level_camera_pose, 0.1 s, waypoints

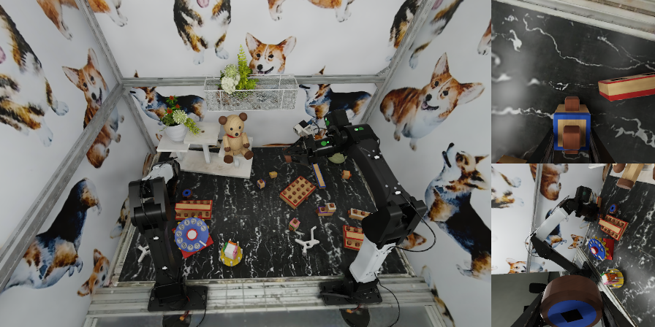R 140 513 478, -95 31 -3, 29 91 29, 51. L -375 852 495, -37 92 -10, -26 0 97, 30. Camera 884, 0 76 65, 100 0 0
R535628370405531497529591529051 L406713374463592490474500597030

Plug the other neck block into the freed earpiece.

R535632369406532493530593523009 L406710374464593490473500596000
